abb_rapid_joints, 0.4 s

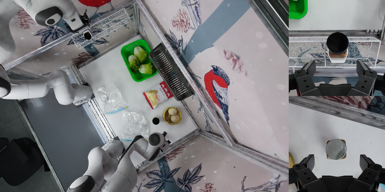R joints 13 -10 -25 -155 -45 148 55, 411 -415 141, 10 -32 -94, -96 -28 0, 78. L joints -12 -36 27 -125 26 94 56, 346 521 454, -1 18 -98, -100 1 1, 70. Camera 430 -113 1177, 4 8 -100, 86 -51 0
T_ROB_R: MoveAbsJ [12.9,-9.5,-24.8,-155.3,-44.6,148.5,55.4], vmax, fine, tool0;
T_ROB_R: g_MoveTo 77.8;
T_ROB_L: MoveAbsJ [-11.6,-35.7,27.3,-124.5,25.6,93.5,55.7], vmax, fine, tool0;
T_ROB_L: g_MoveTo 70.0;

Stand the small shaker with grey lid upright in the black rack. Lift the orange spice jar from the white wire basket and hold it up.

T_ROB_R: g_MoveTo 78.0;
T_ROB_L: MoveAbsJ [-11.5,-37.5,28.4,-127.3,27.8,95.2,55.2], vmax, fine, tool0;
T_ROB_L: g_MoveTo 70.1;
